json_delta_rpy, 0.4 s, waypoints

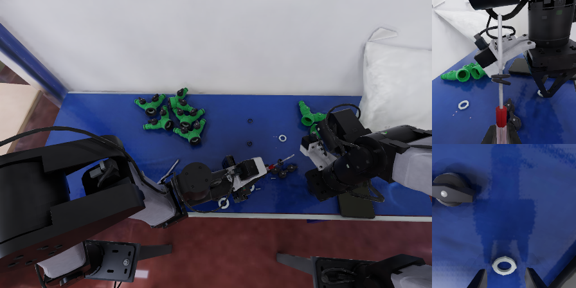R 198 -234 21, 1 0 -100, 37 -93 1, 36. L 218 -89 78, 38 -92 -13, -92 -37 -13, 10. Camera 58 0 549, 43 6 -90, 7 -100 -4

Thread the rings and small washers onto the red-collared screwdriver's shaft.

{"right": {"position": {"x": 0.6, "y": 1.9, "z": -9.7}, "rotation": {"roll": -0.3, "pitch": 1.7, "yaw": 0.5}}, "left": {"position": {"x": 0.1, "y": 0.0, "z": -0.1}, "grip": 0.00}}
